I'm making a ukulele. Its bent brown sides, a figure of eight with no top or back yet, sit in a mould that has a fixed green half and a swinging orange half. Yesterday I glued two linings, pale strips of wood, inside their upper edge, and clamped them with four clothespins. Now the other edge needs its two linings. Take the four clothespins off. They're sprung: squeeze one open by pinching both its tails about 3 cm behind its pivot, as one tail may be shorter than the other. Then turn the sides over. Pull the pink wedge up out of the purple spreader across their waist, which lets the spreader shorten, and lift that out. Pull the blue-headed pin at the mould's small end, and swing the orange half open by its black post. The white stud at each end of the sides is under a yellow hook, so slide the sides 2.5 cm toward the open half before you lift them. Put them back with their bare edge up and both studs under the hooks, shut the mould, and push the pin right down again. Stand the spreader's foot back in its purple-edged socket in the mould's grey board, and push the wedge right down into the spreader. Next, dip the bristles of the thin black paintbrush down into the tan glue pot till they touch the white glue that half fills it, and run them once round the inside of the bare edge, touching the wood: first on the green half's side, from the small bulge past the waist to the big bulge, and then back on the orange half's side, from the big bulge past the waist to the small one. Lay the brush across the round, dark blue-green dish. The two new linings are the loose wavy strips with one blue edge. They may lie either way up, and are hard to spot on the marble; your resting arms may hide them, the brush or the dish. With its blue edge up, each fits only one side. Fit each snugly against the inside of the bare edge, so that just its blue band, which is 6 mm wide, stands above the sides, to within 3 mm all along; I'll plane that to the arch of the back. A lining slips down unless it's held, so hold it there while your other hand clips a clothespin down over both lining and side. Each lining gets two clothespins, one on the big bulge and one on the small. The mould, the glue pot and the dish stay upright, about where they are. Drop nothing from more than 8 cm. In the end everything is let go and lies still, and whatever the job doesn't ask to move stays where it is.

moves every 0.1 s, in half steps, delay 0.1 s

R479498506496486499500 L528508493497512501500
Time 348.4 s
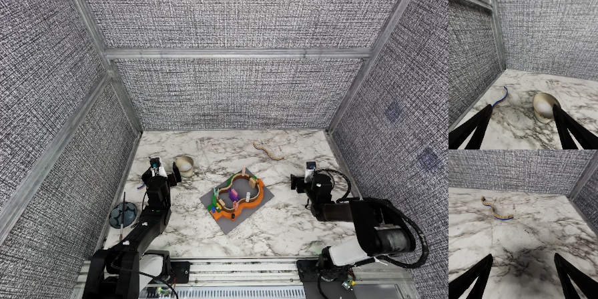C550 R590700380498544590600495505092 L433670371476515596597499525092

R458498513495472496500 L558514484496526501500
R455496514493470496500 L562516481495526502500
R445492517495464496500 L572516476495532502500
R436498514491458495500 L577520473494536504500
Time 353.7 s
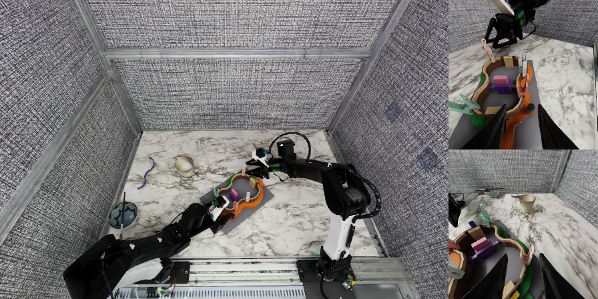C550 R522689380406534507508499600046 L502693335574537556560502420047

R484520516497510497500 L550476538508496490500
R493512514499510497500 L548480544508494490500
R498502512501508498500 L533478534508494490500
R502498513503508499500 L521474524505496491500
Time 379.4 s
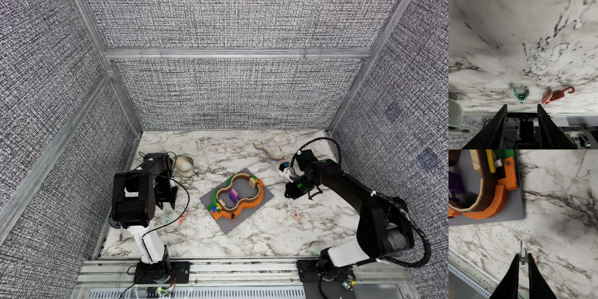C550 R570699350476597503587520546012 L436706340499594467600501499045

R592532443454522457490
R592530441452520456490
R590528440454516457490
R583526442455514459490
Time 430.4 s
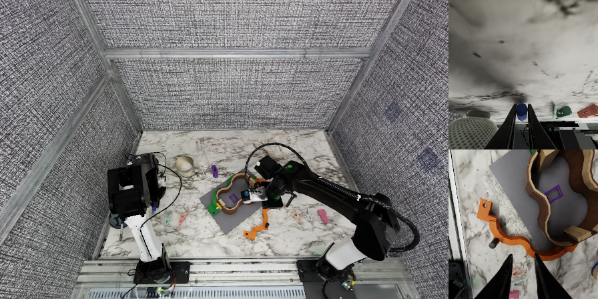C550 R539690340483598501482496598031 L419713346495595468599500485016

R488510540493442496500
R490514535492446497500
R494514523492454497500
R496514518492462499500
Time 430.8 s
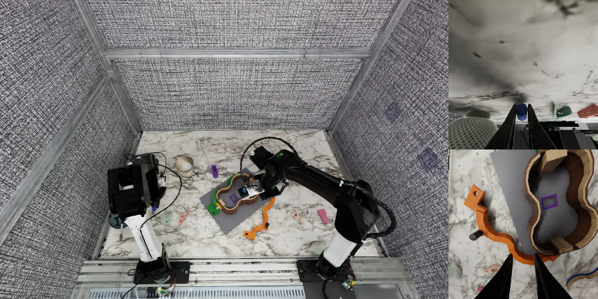C550 R537691348485599497459497591031 L419713346495595468599500485016

R496514511492468499500
R497516509492474499500
R497518508492478499500
R497518508492480499500
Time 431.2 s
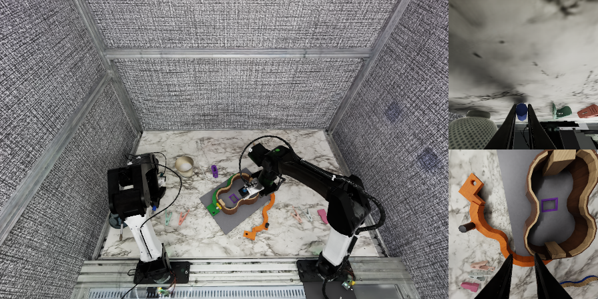C550 R536692351486599495447497585031 L419713346495595468599500485016

R499518510492482499500
R499516510492484499500
R499514504492488499500
R501510498494492500500
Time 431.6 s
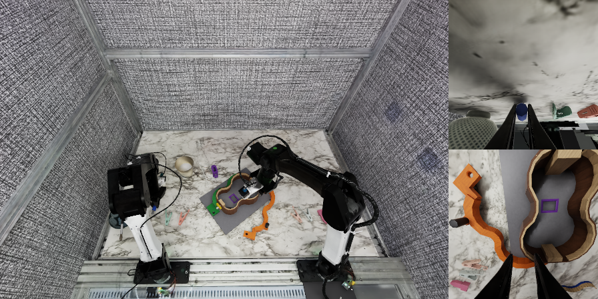C550 R536694353487599493442498581031 L419713346495595468599500485016

R502508494494494500500
R502506494492496499500
R502508494492496499500
R502506494492498499500
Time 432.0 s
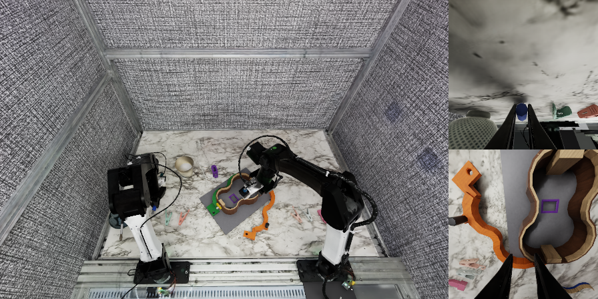C550 R536694353487599493440498580031 L419713346495595468599500485016

R501508496494498500500
R501504496
hold
hold
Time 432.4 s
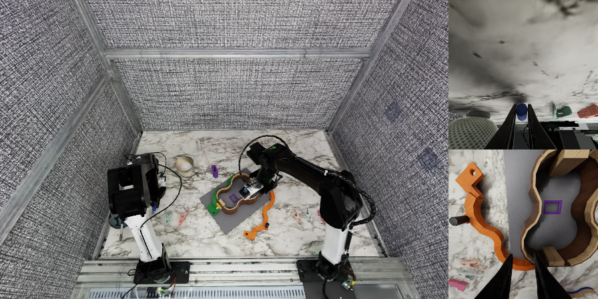C550 R536695353487599490439500579031 L419713346495595468599500485016

hold
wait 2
R495528496
R492552491
R492556491
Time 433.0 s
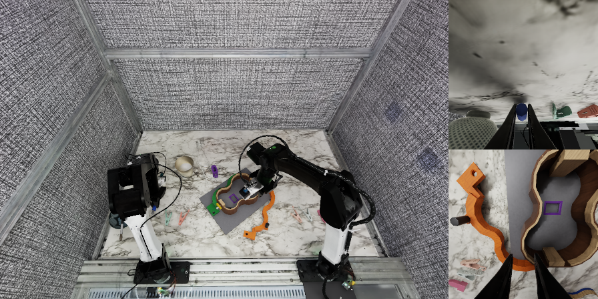C550 R536696353487599490439500579031 L419713346495595468599500485016

R492556491
R486548497
R486534497
R489524496
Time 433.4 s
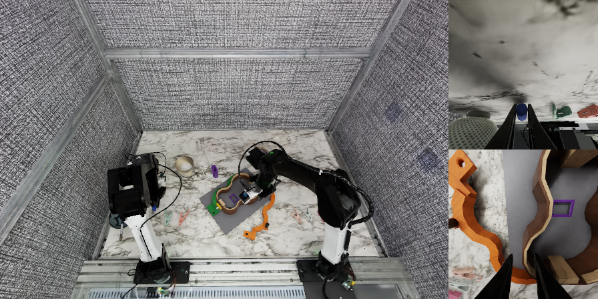C550 R536703352488599489439501579031 L419713346495595468599500485016

R491516495
R494512494
R496512492
R496508492
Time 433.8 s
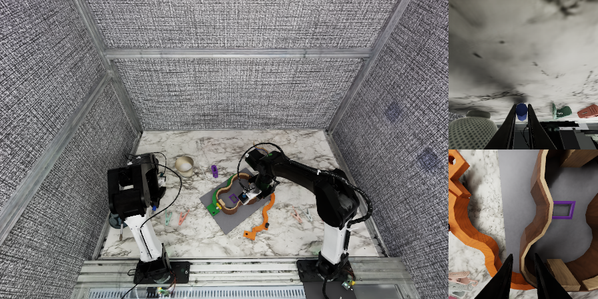C550 R535705352487599490439500579031 L419713346495595468599500485016

R497504497498502499495
R499502497498502499495
R500500500498502499495
R500500500500500500495
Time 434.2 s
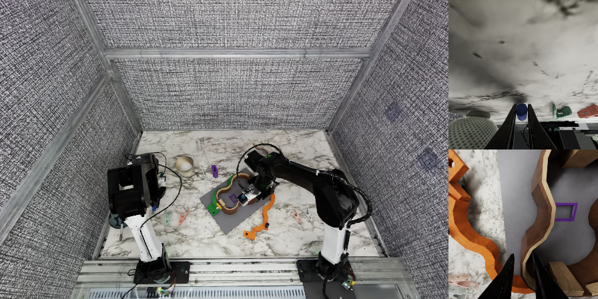C550 R535705351487599490440500580026 L419713346495595468599500485016

R500500500500500500495
R500500500500500500495
R502500501500500500495
R500500500500500500495
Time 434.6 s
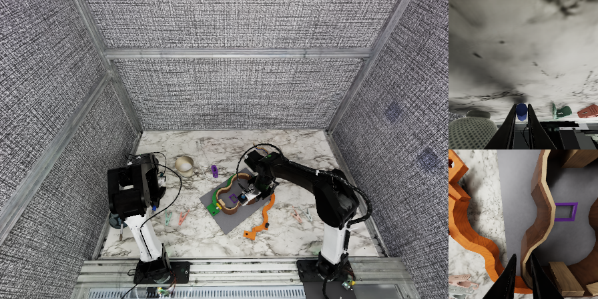C550 R535705351487599490440500580018 L419713346495595468599500485016

R500500500500500500495
R500500500500500500495
R502500501500500500495
R500500500500500500495
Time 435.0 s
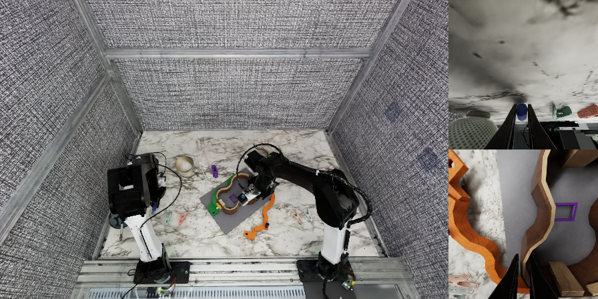C550 R535705351487599490440500580012 L419713346495595468599500485016

R500500500500500500495
R500500500500500500495
R502500501500500500495
R502500501500500500495
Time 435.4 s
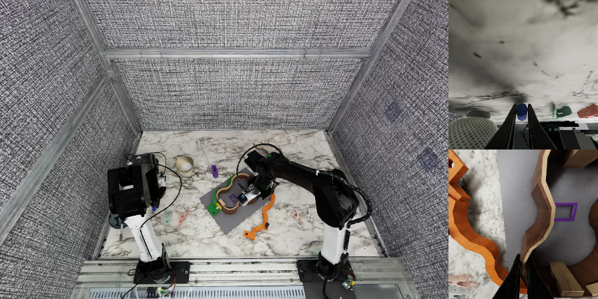C550 R535705351487599490440500580008 L419713346495595468599500485016

R500500500500500500495
R508500490500500500509
R515500482
R514500484
R519500477
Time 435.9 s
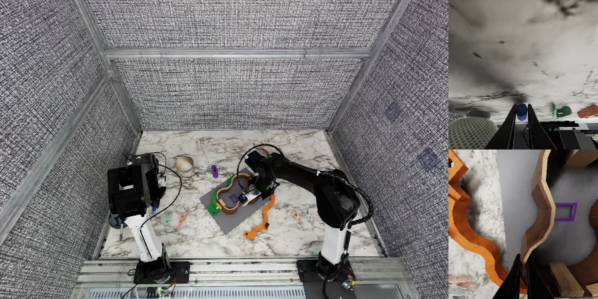C550 R535705351486599492440498580008 L419713346495595468599500485016

R522500472
R526500467495500496500
R526500467491500495500
R530500462490500492500
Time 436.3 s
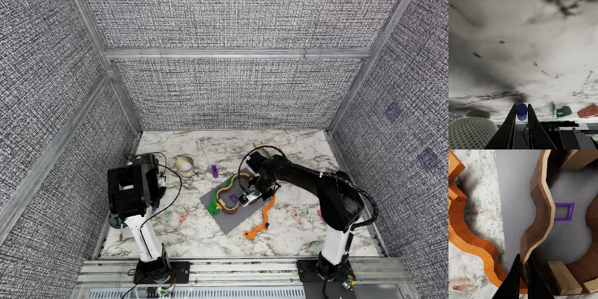C550 R535705351483598494440494580008 L419713346495595468599500485016

R532500456488500492500
R536500451488498492500
R539500448487498489509
R539500448485500488500
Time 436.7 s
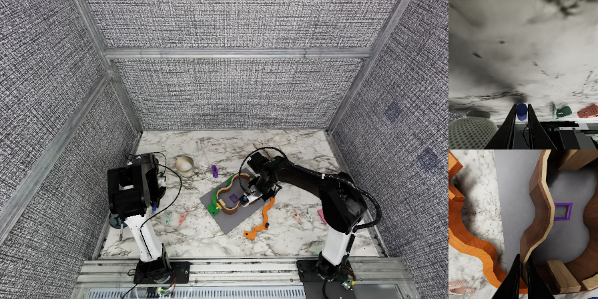C550 R535705351482598497440492580009 L419713346495595468599500485016

R538500452485500488500
R533500460485500488500
R529500465487500489500
R526498467489498490500
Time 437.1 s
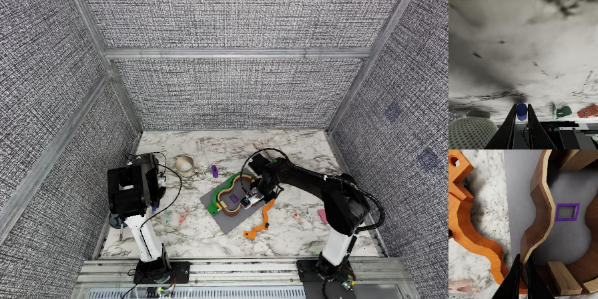C550 R537706348483598493440495580008 L419713346495595468599500485016

R522498474490498492500
R517498481494498494500
R512496489
R506496496
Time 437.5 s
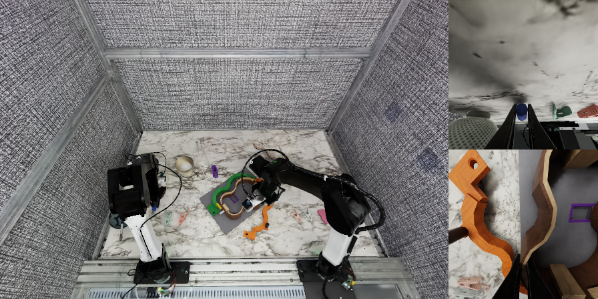C550 R540706344487598488440502580008 L419713346495595468599500485016

R501494504
R497494508
R494494511506500502500
R494494513506500502500
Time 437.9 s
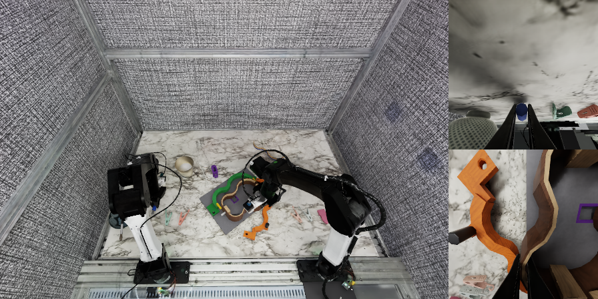C550 R540706343488598487440504580008 L419713346495595468599500485016

R494494511505500504500
R494494511505500504500
R492496510505500504500
R490496509
R491498508
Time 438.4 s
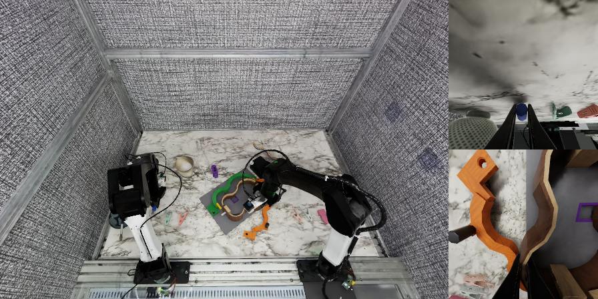C550 R541706344488599488440503580008 L419713346495595468599500485016

R493498508
R494498506
R496498505
R497498503
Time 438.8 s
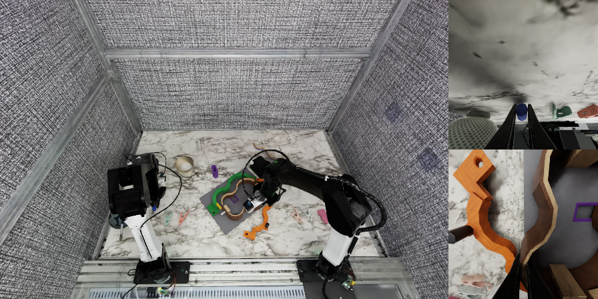C550 R540706344488599489440502580008 L419713346495595468599500485016

R497498501
hold
hold
R498498499500500500490 L500500500500500500522
L500500500500500500522
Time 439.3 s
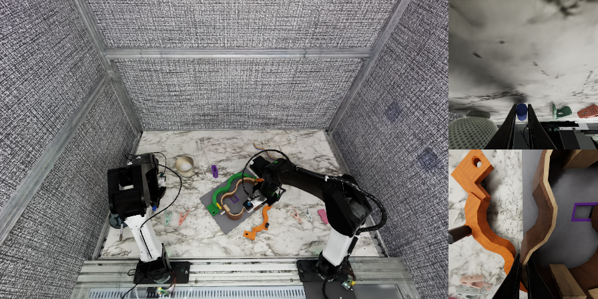C550 R540706345487599489440501580008 L419713346495595468599500485018

R498498499500500500493 L498500499500500500519
R500498500500500500493 L500500500
R499498502500500500493
hold
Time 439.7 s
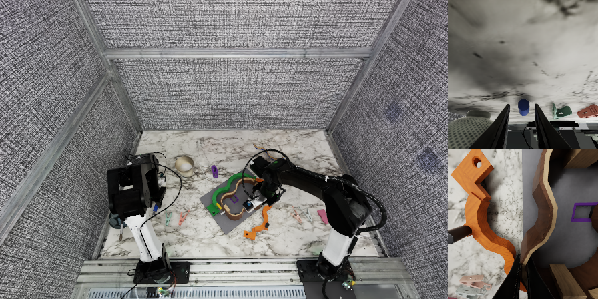C550 R540706345487599489440501580008 L419713346495595468599500485037

hold
R500478500
R501460498
R503442497 L509470518506496500500
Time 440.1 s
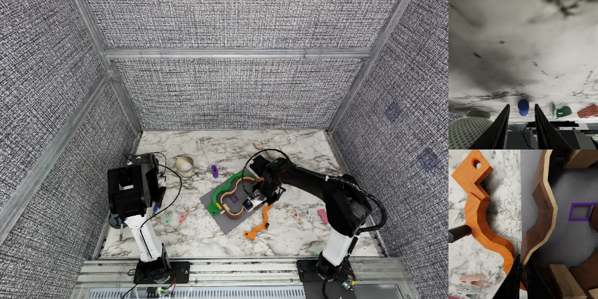C550 R539703345487599490440500580008 L419713346495595468599500485037

R504436493 L518438534513490498500
R507426492 L532436543525480496500
R510422489495500496493 L546446539532472492500
R499444497499502508493 L557460530536468487500
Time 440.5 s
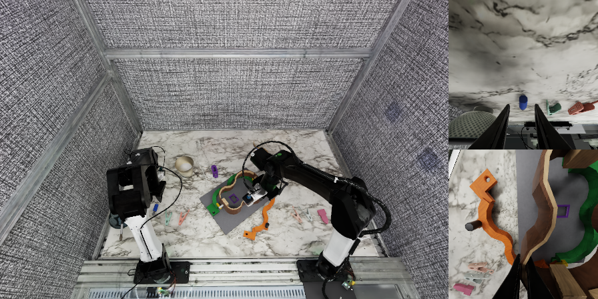C550 R538691347484598492440497580008 L422707352497597476600501492037

R487470506503502522493 L560470533539466484500
R474498514505500534493 L563474539541464480500
R464514526508500543493 L563472545543464479500
R455522533513498549493 L565466552544464475500
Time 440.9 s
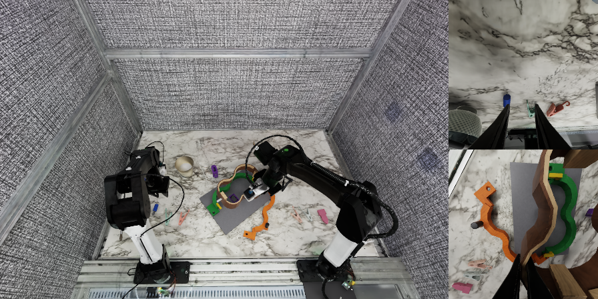C550 R536687348473596496442487580008 L430704355507600493600494507037

R447518539518496553493 L566462554546466471500
R443508542523494556493 L568456555547468468500
R442498546527492558493 L570454554546470465500
R446492545529490558493 L573448553545472462500
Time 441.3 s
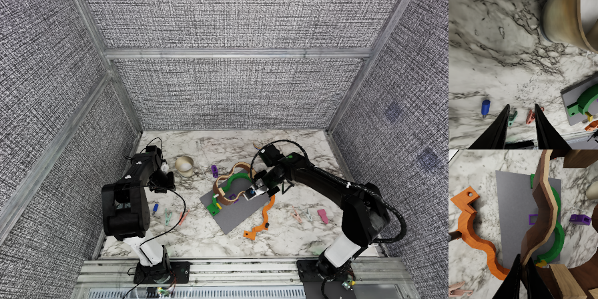C550 R531691352453588502446469578008 L439700360519597513596479520037

R448488546531488557493 L574442555543474460500
R452484541531486557493 L577436554541478455500
R453480539534484556493 L577432552542480453500
R457474534536482557493 L579426546538484450500
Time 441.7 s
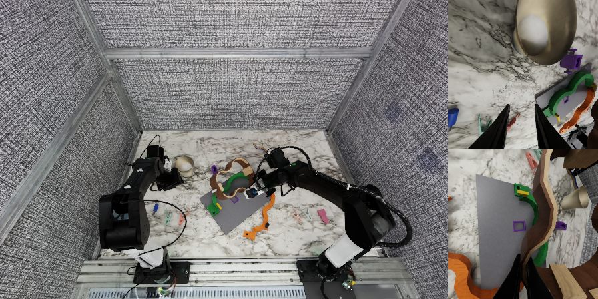C550 R525692356434574509453449572008 L449694365533589531587458526037

R460468531538482555493 L581422542539488448500
R466464526541480554493 L582414539538492445500
R469460523543480555493 L583410535536496445500
R473458518544478551493 L585404529534500444500
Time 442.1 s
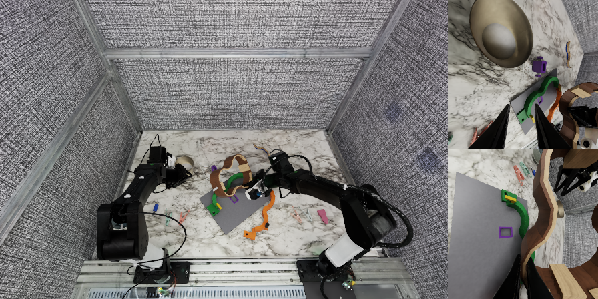C550 R521690359418556513462430560008 L460687368550575544573436526037

R476460515544476549493 L585400525532504443500
R482470511534480537493 L562418517528506457500
R487480506533480534493 L559416512526508456500
R492488499533480533493 L563410507526512454500
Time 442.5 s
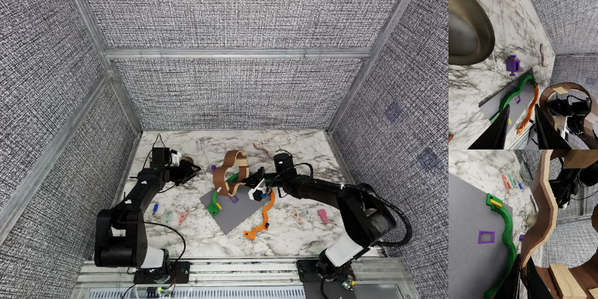C550 R518684361408537514472415544008 L470680371564559549557420521037

R497496497527484526493 L556422502523512464500
R498494495529482527493 L560414497524518462500
R498488493533480528493 L562406492523520457500
R500492494528484522493 L552420490521518465500
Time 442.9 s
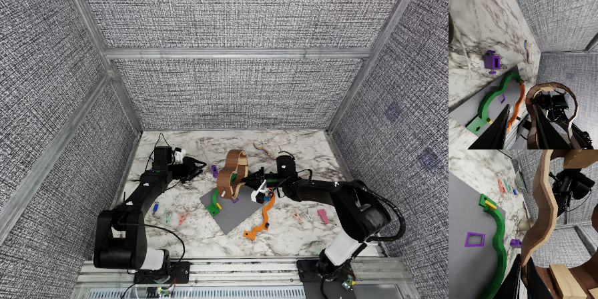C550 R517683361403524510480407529008 L478673371576544548542411515037

R504496489528482522493 L555414483521522465500
R506492483532480524493 L558406478522526461500
R507498486527484520493 L550418479521524469500
R509502480530484519493 L553416469520528467500
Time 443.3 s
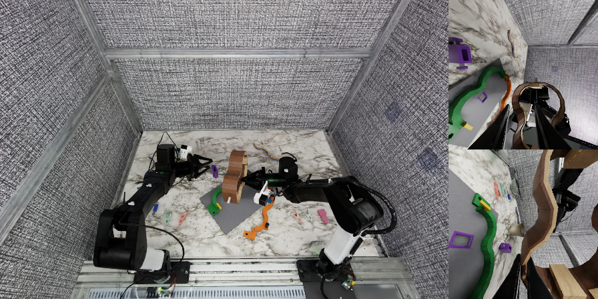C550 R517681360401513504488402514008 L486665370586530542528405510037

R510496478533482520493 L554412466518534466500
R510502482525486515493 L545426469516528472500
R510506489514492509493 L541432466515530475500
R509508492504496506493 L537440466512530477500
